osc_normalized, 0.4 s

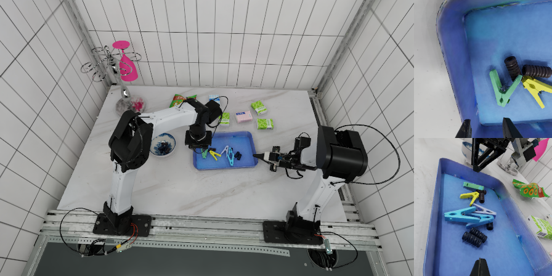R 285 -193 52, 26 95 -18, 88 -15 46, 0. L 303 44 62, 1 0 -100, 1 -100 0, 30. Camera -176 -15 833, 57 3 -82, 5 -100 -1

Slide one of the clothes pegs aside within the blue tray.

[0.000, 0.000, 0.000, 0.000, 0.000, 0.000, 1.00, -0.010, -0.062, -0.036, 0.003, 0.010, 0.049, 0.35]
